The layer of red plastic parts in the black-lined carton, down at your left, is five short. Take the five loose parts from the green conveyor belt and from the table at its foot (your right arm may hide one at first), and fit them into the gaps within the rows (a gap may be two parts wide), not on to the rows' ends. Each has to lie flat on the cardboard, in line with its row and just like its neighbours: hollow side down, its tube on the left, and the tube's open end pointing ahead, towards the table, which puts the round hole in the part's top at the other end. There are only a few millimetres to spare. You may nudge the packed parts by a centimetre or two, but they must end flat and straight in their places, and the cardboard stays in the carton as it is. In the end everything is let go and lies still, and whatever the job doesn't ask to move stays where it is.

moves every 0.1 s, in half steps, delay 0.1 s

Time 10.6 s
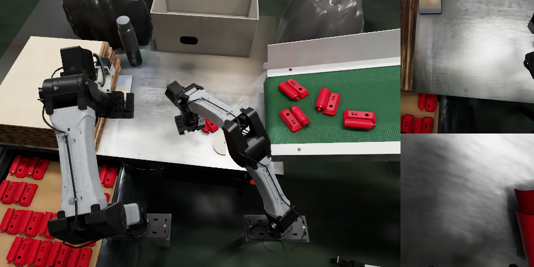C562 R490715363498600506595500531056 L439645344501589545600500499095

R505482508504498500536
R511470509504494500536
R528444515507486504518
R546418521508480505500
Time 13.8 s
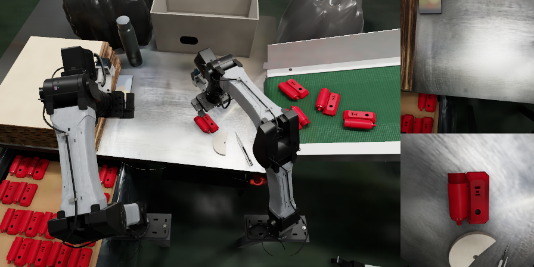C562 R509686371490599514582500557092 L440646344501589545600500499094

R578476496500524493500 L563550516505480503500
R606464493502534489500 L582560523510470506500
R625460488502540485500 L588564533515460507500
R636458486503544483500 L590570542519454507500
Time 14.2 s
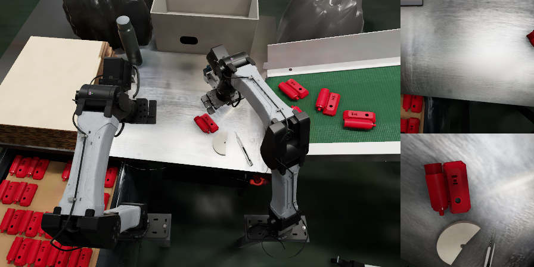C562 R520682371493599515588499547092 L454656345498590543600502500094

R638460487503546483500 L585570546522448507500
R641464486502546482500 L585574553523446505500
R639466485502546482500 L588578552523446505500
R640466483503546483500 L589578550526448504500
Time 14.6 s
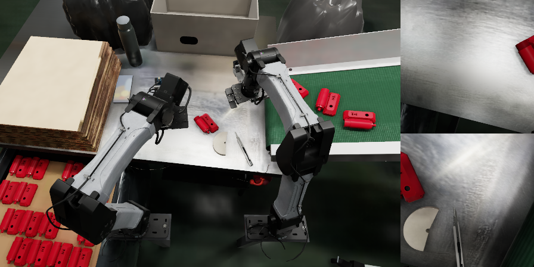C562 R544674371504598520597492522092 L475672350486588546598507517094

R639466481503544483500 L589576546527450505500
R638464482505544484500 L590578544527450505500
R637464484506544483500 L591576543527452505500
R636462486508544484500 L596566546531454503500
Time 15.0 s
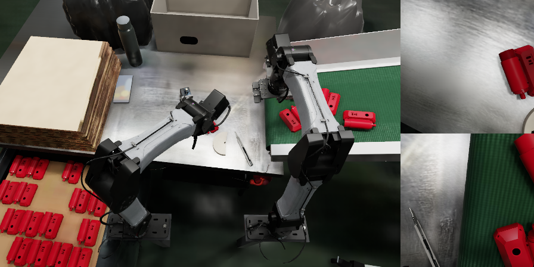C562 R566668369514596522599486498092 L493688355473583548593510535094

R635458487510544485500 L597560544534458502500
R634452489514542485500 L586554539531462503500
R633446491517542484500 L573552531527466505500
R619450494516538486500 L546536521522472507500
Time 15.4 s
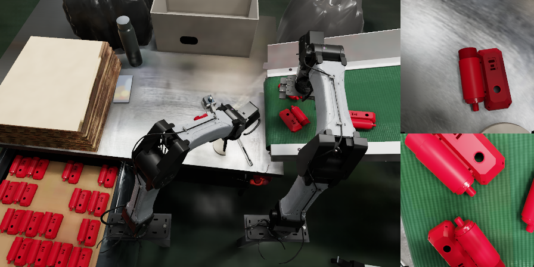C562 R585664368523595522596482478092 L510699361467578553587503549094

R605452497517534487500 L523524512515478510500
R577466501514524490500 L498506503510484511500
R557478503508518491500 L484498499506490513500
R535484508507512493500 L477496495503494514500
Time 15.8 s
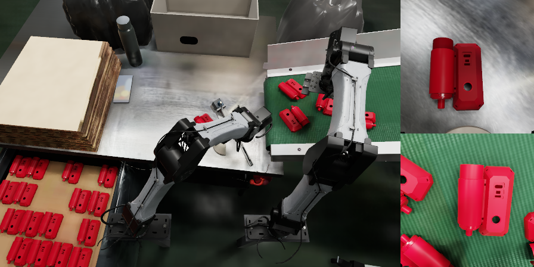C562 R601658365531592524590480461092 L518704364464575556582497558094

R521486511506508494500 L480498495500496514500
R514492511503506495500 L480498495500498514500
R513494510503504495500 L483498494499500516500
R513496510503504495500 L484500495499500513500
